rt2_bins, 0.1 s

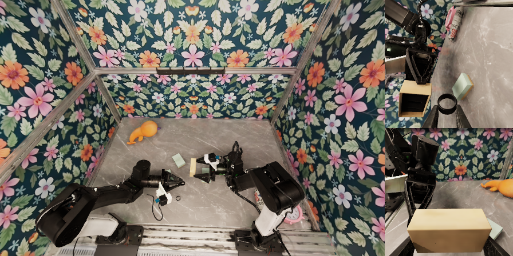R 261 -34 155, 4 100 -5, 100 -4 -2, 75. L 199 46 130, 9 -96 -25, -34 20 -92, 21. Camera -103 -46 853, 67 5 -74, 4 -100 -3

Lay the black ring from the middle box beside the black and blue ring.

0 127 129 128 128 127 129 56 122 129 122 135 140 132 208
